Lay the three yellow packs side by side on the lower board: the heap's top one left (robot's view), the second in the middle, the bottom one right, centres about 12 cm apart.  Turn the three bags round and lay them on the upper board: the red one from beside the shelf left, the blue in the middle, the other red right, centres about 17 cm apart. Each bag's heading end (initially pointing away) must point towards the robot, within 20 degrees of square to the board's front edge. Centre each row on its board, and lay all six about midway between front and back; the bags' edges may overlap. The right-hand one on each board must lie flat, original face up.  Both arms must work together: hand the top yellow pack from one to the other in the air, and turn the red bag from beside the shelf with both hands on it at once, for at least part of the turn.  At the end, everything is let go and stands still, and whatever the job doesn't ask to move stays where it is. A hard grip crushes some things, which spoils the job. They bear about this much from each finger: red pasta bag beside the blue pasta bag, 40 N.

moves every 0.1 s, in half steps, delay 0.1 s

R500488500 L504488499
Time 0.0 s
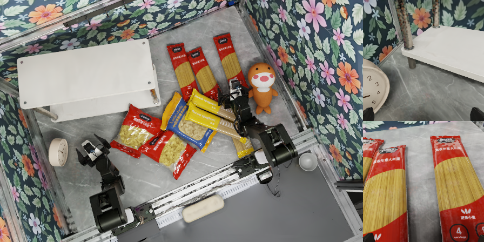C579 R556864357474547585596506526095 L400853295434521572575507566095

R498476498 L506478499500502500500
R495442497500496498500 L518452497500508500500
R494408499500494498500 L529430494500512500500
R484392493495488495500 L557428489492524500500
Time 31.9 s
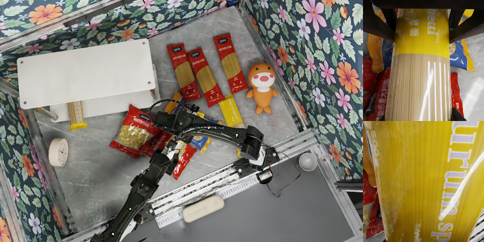C579 R503840300498600499586501449057 L493842283538570561586497449054

R503506504 L505474507504498491490
R503506504 L505474507504498491490
R503506504 L505474507505498493490
R503506506 L505476507505498493490
R503506506 L505474507504498491490
R503506504 L505474507504498491490
R501506504 L505474507504498491490
R503506504 L505476507505498493490
R503506504 L505476507505498493490
R502506502 L505476507505498493490
R501506504 L505476507505498493490
R503506504 L505476507504498491490
R503504504 L505476507505498493490
R503506504 L505476507505498493490
R503506504 L505476507505498493490
R503506504 L505476507505498493490
R503506504 L505476507505498493490
R503506504 L505476507505498493490
R503506504 L503476507505498493490
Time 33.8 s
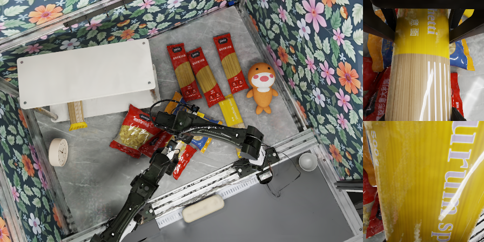C579 R502840299498600499586501449057 L493842283538570560586497449054

R503504504 L506478509505498493490
R503504504 L506478509505498493490
R503504506 L506478509505498493490
R503504506504498497539 L509472513509500492490
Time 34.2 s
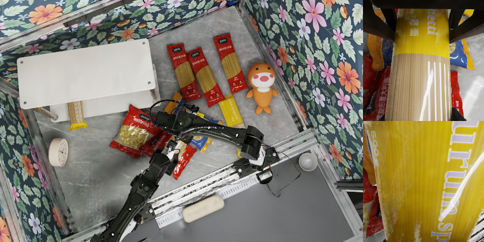C579 R502840299498600498586501449057 L493842283537571560586497449054

R503504506504498497539 L513466516513502491490
R504498501502498498526 L517454523521506492490
R503498495498498498500 L527438536531510492490
R502488487496496499500 L515436536533506492490
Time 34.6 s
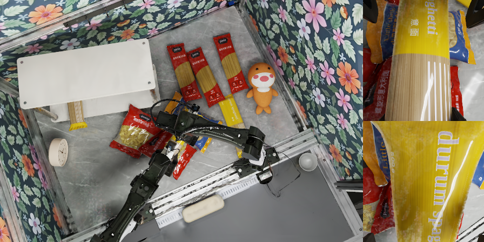C579 R502839300496600502586504449094 L492843281536574557587496451054

R503476483494492503500 L502436534533502492490
R506472480498482500500 L471438530535490491490
R510470476502472498500 L440444526533478494490
R515488473508458490496 L404460518530466496490
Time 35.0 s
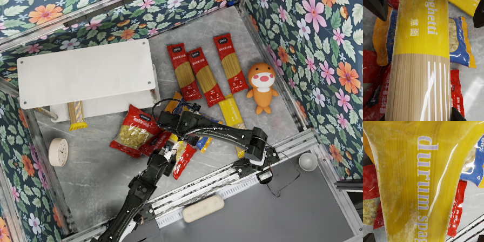C579 R503835300493600503587508452094 L489840282536570562588496454054

R521508473513448481495 L378476513527456501490
R538526474516442468493 L360482523525448503490
R541538478519440464500 L359478529525450505490
R535538483522438467495 L370478543522462506490
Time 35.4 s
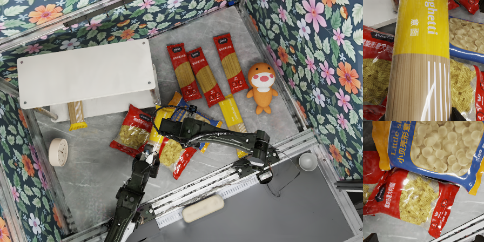C579 R505832296495599510596508475087 L470839281520567572597497476054

R534532485523438469500 L376482554520470506490
R530528488523438471495 L384484565518480507490
R525526491523438473500 L392482576520488508490
R523528492525438473495 L399470589524494510490
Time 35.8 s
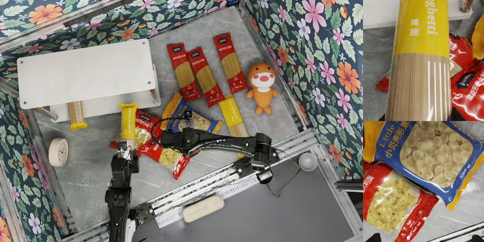C579 R511836293503598521600496505082 L446842284498570572600497505054

R521530492525438473500 L397452599531496510490
R521528492525438473494 L405436620537500513490
R519528492526438475500 L410426637542504516490
R519526492526438475494 L433428660542508518490
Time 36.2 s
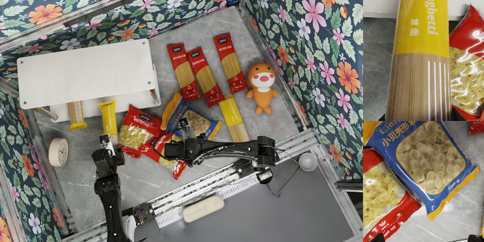C579 R515839291505594534592483534075 L428848290491574567598495519054

R517526491528438474500 L447436671540512519490
R515526491528438474495 L461444681538514519490
R515526493528438474500 L468448683538512519490
R515526493528438474495 L475452680536512519490
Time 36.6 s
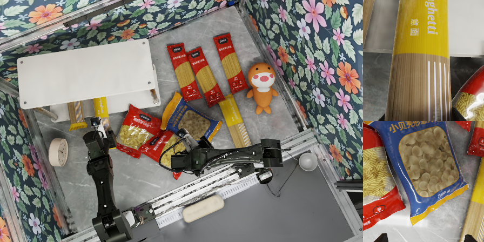C579 R520842289501588547575469558069 L420850309489573568598496520054

R515524493528440474500 L477452676536510518490
R513524491530438474494 L478460651532508516490
R513524491530440474500 L478470628529506515490
R513524491530440474495 L483486593525504514490
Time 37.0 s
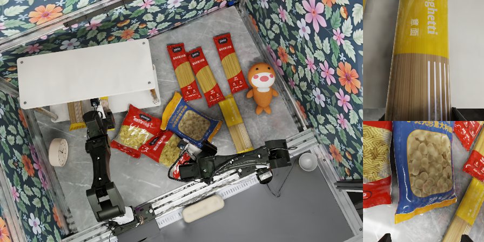C579 R524845287494582557551454573063 L417854329490571569598496517054

R512524490530440474500 L488498574520506510490
R512524490530440474494 L493504558518506511490
R512524490530440474500 L493502556518506509490
R510526490530440476495 L494494554518506511490
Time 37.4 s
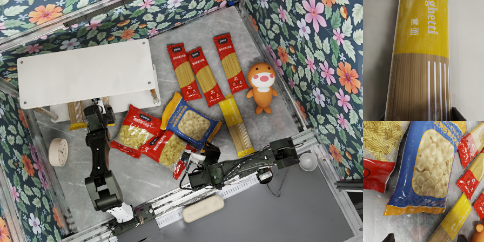C579 R528847285483576563522440577056 L416860335490573568598496518054

R510528488532442476500 L497500545516506509490
R508546486535450483500 L497498537514506510490
R505562485539460489500 L500498531512506508490
R501586485543474500500 L501498528512506508490
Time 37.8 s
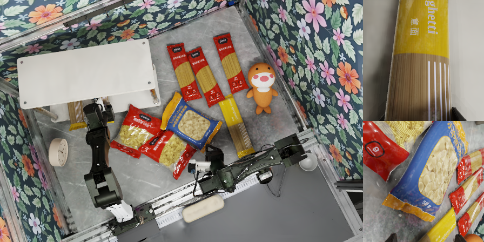C579 R532852283471568567495429570053 L415861337490571570598496518054

R497598486545486510500 L501496528512506508490
R494592489538496517500 L501496526510506508490
R492574491529502525500 L501496526510506508490
R487538494515504526500 L501498526510506508490
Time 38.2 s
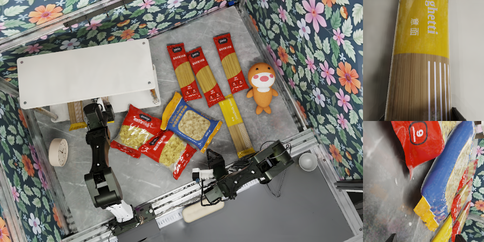C579 R534867281464554576486416553053 L415861337490571570598496518054

R489518498508504519500 L501498526510508508490
R496508503506504511500 L501496526510508508490
R503508506507502503500 L501498526510508508490
R507508507508500498500 L501498526510508508490
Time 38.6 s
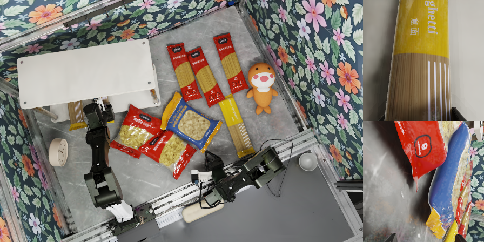C579 R531870280459549577496414552053 L415861338490571570598496518054

R507510507509500496500 L501496526510508508490
R509510506509500494500 L501496526510508508490
R509510506509500494500 L503496526510508508490
R509510506509500494500 L503498524510508508490
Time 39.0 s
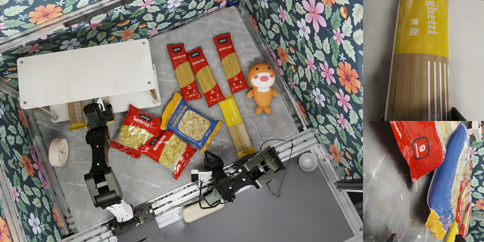C579 R531869280459548577498414552053 L415861338490571570598496518054

R509510506509500494500 L503498524510508508490
R509510506509500494500 L503498524510508508490
R509510506509500494500 L503498524510508508490
R509510506509500494500 L503498524510508508490
R509510506509500494500 L503496524510506508490
R507506505507500495500 L502498520510506508490
R505502505 L501498514505504507490
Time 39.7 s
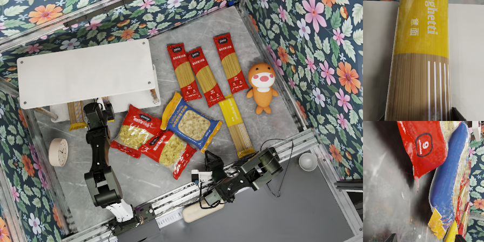C579 R532871281460546579497413550053 L415861339490569572598497517054

R505500503 L500500510505504505490
R505500503 L502500508503504506490
R505502503 L502500508503504506490
R505502503 L501500506503504504490
R505502503 L501500506503504504490
R505502503 L501500506503502504490
R505502503 L501500506503504504490
R505502503 L501500506503504504490
R505502503 L501500506503504504490
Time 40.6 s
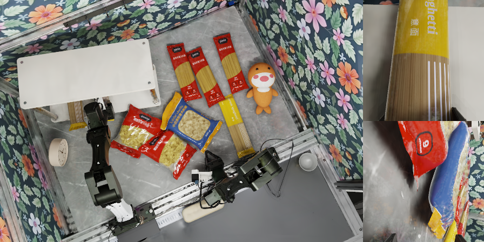C579 R532871281460546579497413549053 L415861340490568572599497517054

L501500506503504504490
L501500506503502504490
L501500506
L499502506
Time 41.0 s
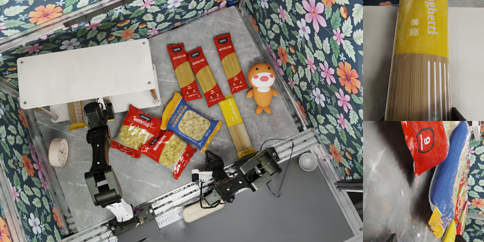C579 R532871281460546580496412548053 L415860340490568573599498516054

L499502504
hold
hold
hold
R495498505502500502500 L500502502502502502529
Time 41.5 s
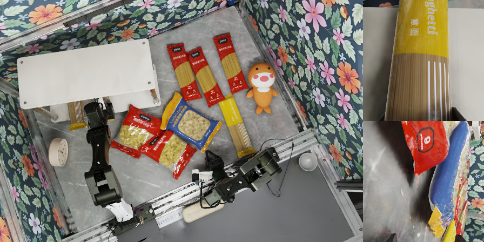C579 R532871281460546580496412548053 L415860340490568573599498516054

R492498512505500503500 L500502502500502502529
R483500526509500506500 L502504498498500500520
R473500538512498510500 L505520485491500498500
R463500550515500513500 L508528468485498495500
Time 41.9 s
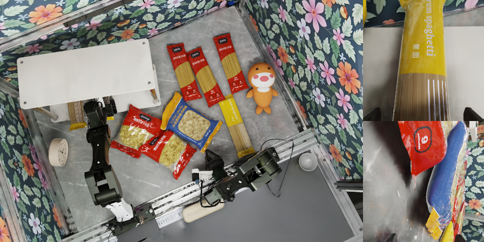C579 R532871283459543581496411545053 L414856344488562578599500515082

R453496550515498515500 L508528456483498495500
R443492543512496518500 L512520433480498494500
R438488538508496519500 L515510410480498494500
R437484530504494520500 L520494380480498494500
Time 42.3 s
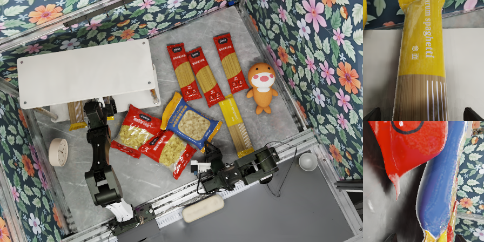C579 R531874293461535585496407537053 L415856343488561578599500514082

R437484524501494518500 L523480365482498493500
R446484516499494516500 L528480348480500494500
R451486511497494515500 L526492336478498492500
R460488504495494515500 L526506328476498490500
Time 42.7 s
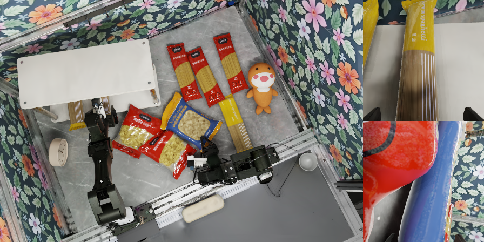C579 R527873299460531586498405533053 L418846329488559580599502514082

R465490499492494514500 L527516324473498489500
R471492495492494512460 L535518334474500481500
R475494497492496512460 L540522346474500472500
R477494498492498512474 L551524372476500458500
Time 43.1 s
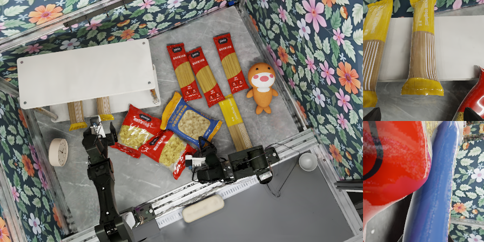C579 R525873299458530586498405532029 L420837309487557581599501515082

R479494498492498512484 L560530389477500445500
R479494498492498512485 L569532405479500431500
R479494498492498510485 L575530414479500421500
R481486496492498512490 L579524422481500414500
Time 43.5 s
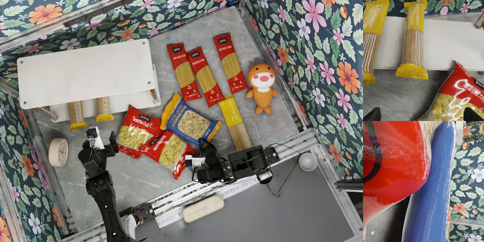C579 R524873299458529586498405532023 L424829298497555584598485513082

R483476495494498513490 L582516427483500410500
R484452493495500515490 L581506432487498409500
R488430490498502519490 L581498434489498409500
R492400489503502524490 L581496434489500409500
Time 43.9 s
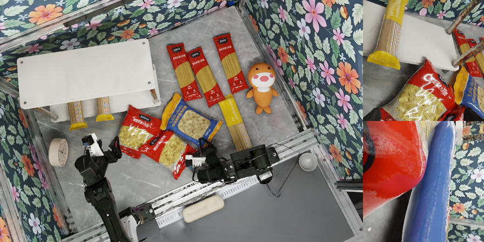C579 R525871299458530586497405532022 L432823293514549586588455511082

R491382487505502527490 L581502436486500407500
R494364489510500531490 L579506436484500405500
R495348493515500534490 L578506440484500405500
R497342496519496533490 L573500443488500407500
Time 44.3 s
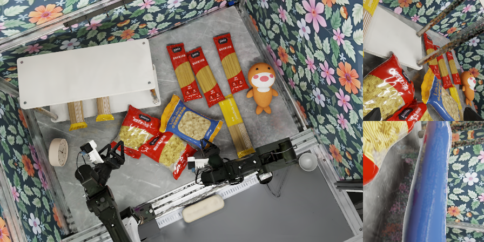C579 R526858296452528583501405532021 L440815287529536589568427507082

R502342500521492533490 L567494448491500408500
R508356498520484531490 L564490453491502410500
R507364495518476531490 L559486458491502410500
R504368487516464532490 L563490459486508417500
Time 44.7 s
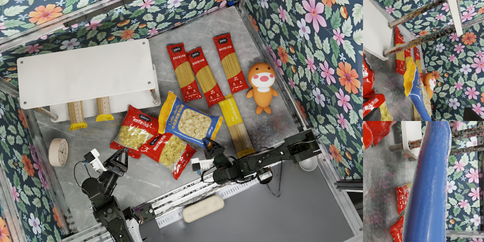C579 R527842296443516581506403523021 L449808281539518591539408501082

R496368478512452532490 L566496461483514424500
R491376475512444530490 L570508462480526439500
R487384474513440526490 L570524464476532452500
R484404481516444517490 L561536470473534466500
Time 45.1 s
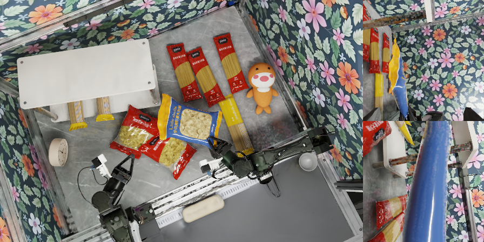C579 R530828295428506569511402519021 L459800275550501587513401494082

R477414478517444515490 L554542473473532477500
R469410475516442517490 L531548482474520483500
R467392476515442526490 L516550489475512485500
R468370473515442534490 L505550495475504486500
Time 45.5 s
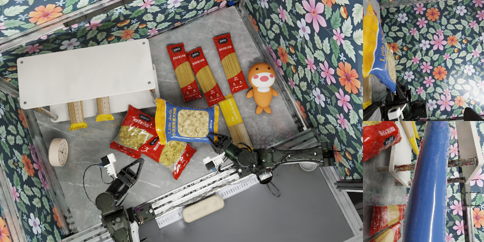C579 R529831299419512558496401516021 L467798271562498578506400493082

R468348470516440542490 L502552498475502486500
R465332466521438545490 L500554498473502487500
R465324466527436548490 L500554498473502489500
R465316466534434550490 L500554500473502489500
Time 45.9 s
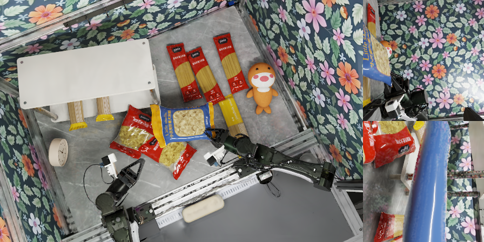C579 R526834303413522544486403520021 L467798271563498577506400493082

R463304466541430553490 L500554500473500489500
R463290466549428556490 L500554500473500489500
R463282466558426558490 L498554500473500489500
R469286463562430557490 L498554500473500489500
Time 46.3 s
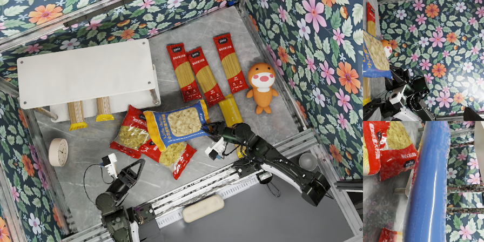C579 R523832306407525526482405525021 L467798271564498577506400493082

R476302460563436553490 L498554500473500489500
R487324454560450549490 L498554500473500489500
R493342454558462546490 L498554500473500489500
R500360459553472541490 L498552500475500488500
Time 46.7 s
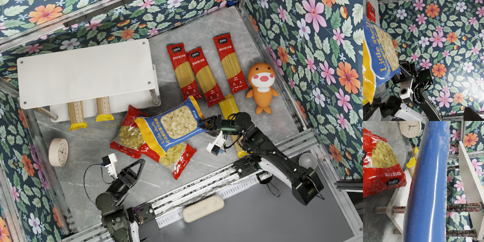C579 R518824307402516508486403518021 L467799271564499577505400494082

R502370469548478538490 L500542500478500490500
R503374473546482538490 L500528498484500491500
R502374477544484536490 L502518498489500494500
R502374479544484536490 L502516498489500494500
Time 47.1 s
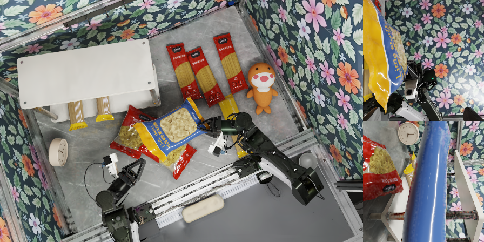C579 R518822305401514504487402515021 L467803271564501577503400499082

R504376479544484536490 L500516498489500494500
R502376479544484536490 L500516498489498494500
R502376479544486536490 L500514498489498494500
R502376479544486536490 L500516498489498494500
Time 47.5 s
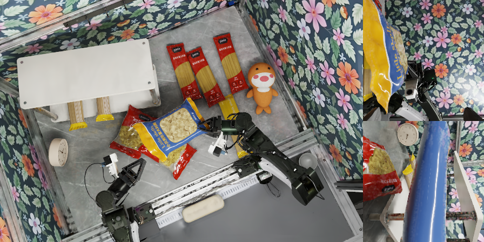C579 R518822305401514504487402515021 L467803271564501577503400499082

R504378479544486536490 L498516500489498494500
R504378479544486536490 L498514500489498494500
R504378479543486534490 L498516500489498494500
R504378479541486535490 L498516500489498494500
R504378479541486535490 L498516500489498494500
R504378479541486535490 L498514500489498496500
R504378479541486535490 L498516500489498496500
R504378479541486535490 L498512500491498496500
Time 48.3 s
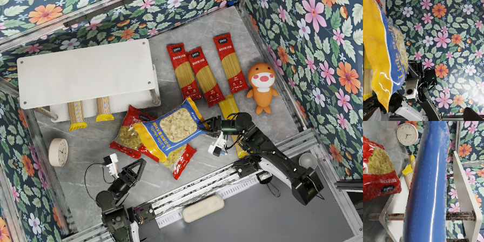C579 R518821305401513504487402514021 L467803271564502577502400501082

R504386479539488533490 L498510500493498497500
R504410481534490530490 L498508500495498497500
R502442487527494521490 L498508500495498497500
R501464494519496515490 L498508500495498497500
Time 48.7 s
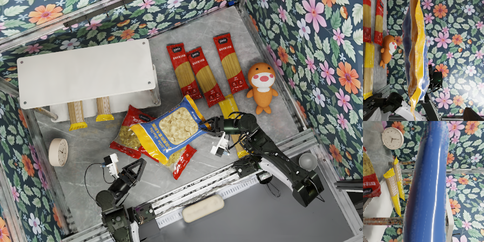C579 R518811303400504500496400503021 L467804271564502577502400502082

R500470498517498513490 L498508500495498497500
R500470500515500513490 L498508500
R500470500515500513490 L498506500
R500470502514500511490 L498506500
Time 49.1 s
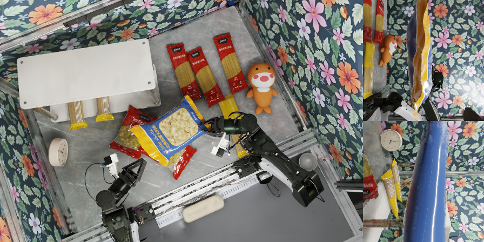C579 R518810302400503499497400502020 L467804271564502577501400502082

R500472502514500511490 L500504500
R500472502514500511490 L500504500
R500472502514500511490 L498506500
R500472502514502511490 L498506500
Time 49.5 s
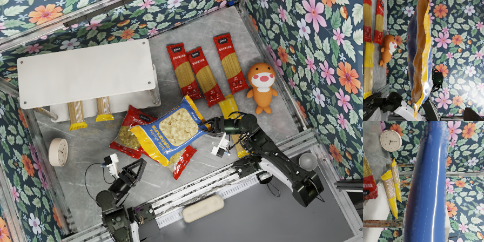C579 R518810302400503498497400502020 L467804271564502577501400502082

R500472502514502511490 L505504503496496499500
R498472502512502512490 L511502506496494501500
R498472502512502512490 L527498513494490503500
R498472502512502512490 L535492522493484505500
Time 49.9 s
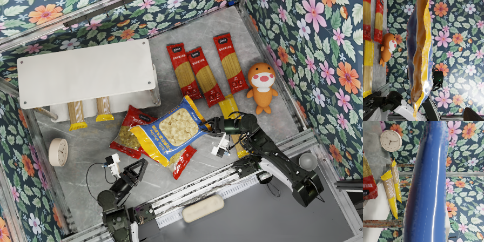C579 R518810302400503498497400502020 L470804270565503576501400503082

R498472502512502512490 L538486538497480507500
R500472502512502512490 L529482556500474508500
R501474504512502510490 L518488574501472506500
R500478502510502508490 L510484575505474505500
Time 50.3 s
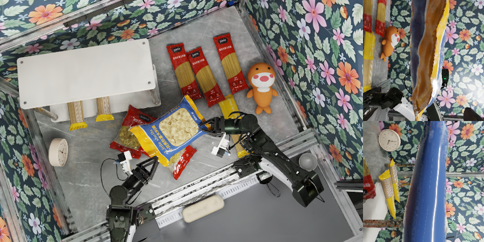C579 R518809302400501498499400500020 L480806274566509574503400509082

R500480502510500508490 L505470566513478504500
R500482502510500508490 L498454545518482501500
R500480502510500508490 L501446536520488498500
R500480500510500508490 L506450529518492499500
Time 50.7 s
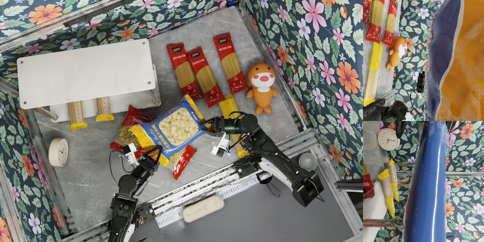C579 R518809303400501498499400500020 L483810282560514579505401513082

R500482500510500508490 L508454529516494499500
R500482500507500507490 L509454525516496499500
R500482500507500507490 L503456518514496497500
R500484500507500507490 L500456510514496497500
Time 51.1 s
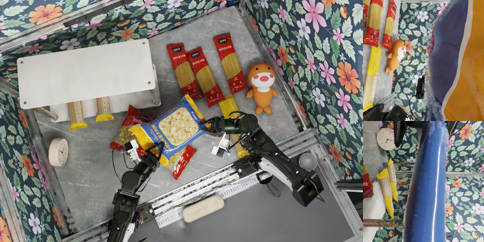C579 R518809303400501498499400499020 L485810286559514580506401513082

R500484500507500507490 L499454506514496497460
R500484500507500507490 L499456506514496497460
R500480500507500507490 L499466504510498498460
R502478500508502509490 L496484503504498499464
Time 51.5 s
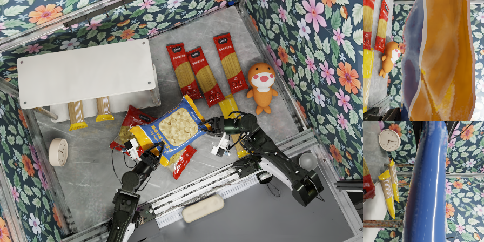C579 R518809303400501498499400500020 L485806287559508581504400507038

R502478500508502509490 L496490503502498502474
R502478500508502509490 L498492502500498502482
R502478500508502509490 L498492502500498502483
R502478500508502509490 L498492502500498502483
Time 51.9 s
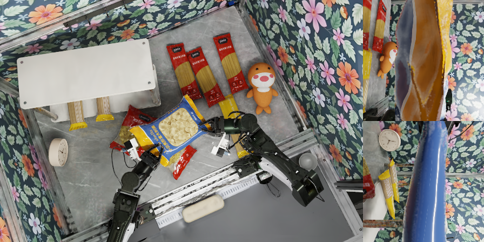C579 R518809303400501498499400499020 L485805287559508581504400507025

R502478500508502509490 L496488503
R502478502508502509490 L496482503
R502480502508502509490 L496476503
R502482502505502507490 L498472502
R502488500505502505490 L498478502
R502492500 L498484502
